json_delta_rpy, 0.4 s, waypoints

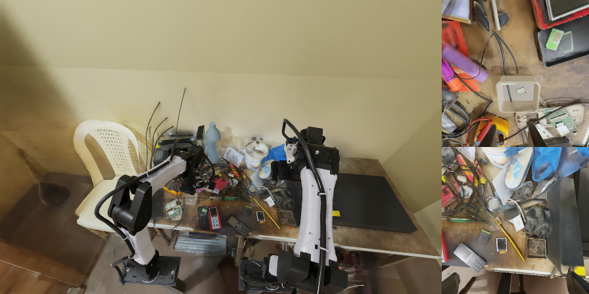R 271 -273 307, 44 2 -90, 1 -100 -2, 92. L 313 106 96, 2 0 -100, -100 9 -2, 25. Camera -109 -62 845, 69 5 -72, 5 -100 -2

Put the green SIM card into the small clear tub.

{"right": {"position": {"x": 0.0, "y": 0.0, "z": 0.1}}, "left": {"position": {"x": -51.9, "y": -53.8, "z": -4.4}, "rotation": {"roll": 0.6, "pitch": 1.8, "yaw": -11.2}}}
